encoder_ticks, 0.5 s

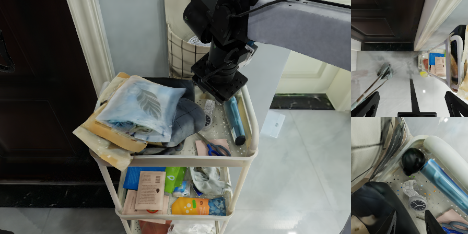R joints 34 104 95 -64 10 77, 354 -89 85, 34 2 -94, -66 -71 -25, 42. L joints 14 76 97 -85 7 11, 269 333 221, 46 -2 -89, 1 -100 2, 95. Camera -83 -7 470, 69 1 -73, 1 -100 0
2436,3230,3127,1324,2167,2920,42,2206,2912,3154,1085,2133,2172,95

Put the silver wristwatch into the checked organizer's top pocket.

2423,3283,3182,1277,2172,2903,43,2206,2912,3154,1085,2133,2172,95
